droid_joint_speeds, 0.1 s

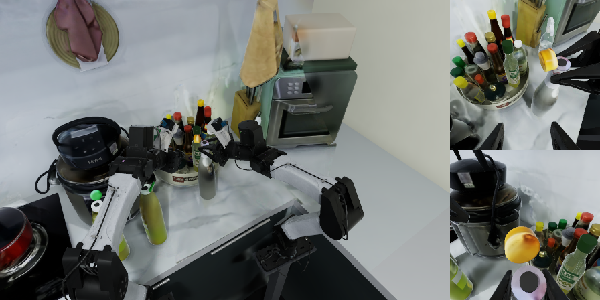R joints 14 57 45 -2 -26 -7, 323 -97 297, 74 63 -22, 65 -76 0, 31. L joints -31 74 78 -38 17 10, 303 7 322, 52 -66 -54, -78 -62 1, 49. Camera -370 167 973, 65 -32 -68, -44 -90 0

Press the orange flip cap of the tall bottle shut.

[0.01, 0.02, -0.17, 0.19, 0.03, 0.03, 1.00, -0.03, 0.19, 0.01, 0.20, 0.09, -0.02, 0.48]
